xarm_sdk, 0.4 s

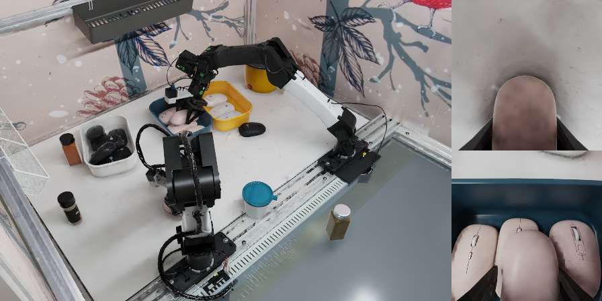R 480 -3 46, 5 56 -83, 99 -11 -1, 66. L 182 233 14, 24 11 -97, 43 -90 0, 59. Camera -421 578 859, 55 -48 -68, -66 -75 -1
right.set_servo_cartesian([480.4, -2.6, 45.8, -179.6, -34.3, 83.6])
right.set_gripper_position(596)
left.set_servo_cartesian([182.1, 233.4, 13.7, 180.0, -15.1, 25.6])
left.set_gripper_position(527)

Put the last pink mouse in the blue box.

right.set_servo_cartesian([463.4, -21.6, 116.2, -178.1, -33.0, 82.1])
right.set_gripper_position(594)
left.set_servo_cartesian([184.3, 228.9, 35.3, 180.1, -14.1, 24.0])
left.set_gripper_position(393)
